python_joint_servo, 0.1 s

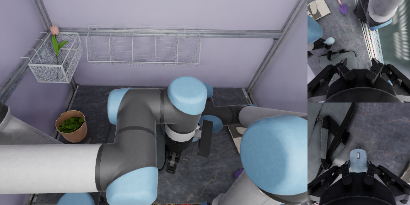R joints -211 -84 131 -136 -90 -20, 396 -129 61, -1 0 -100, 44 -90 0, 52. L joints -204 -117 115 -89 -90 17, 140 1 320, 0 -2 -100, -96 28 -1, 85. Camera -101 80 862, 64 -2 -77, 0 -100 3
right.servo_j([-3.676, -1.470, 2.279, -2.374, -1.569, -0.357])
right.gripper.move(0.052)
left.servo_j([-3.553, -2.036, 2.006, -1.559, -1.567, 0.302])
left.gripper.move(0.085)

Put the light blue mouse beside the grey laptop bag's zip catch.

right.servo_j([-3.675, -1.461, 2.265, -2.369, -1.569, -0.324])
right.gripper.move(0.012)
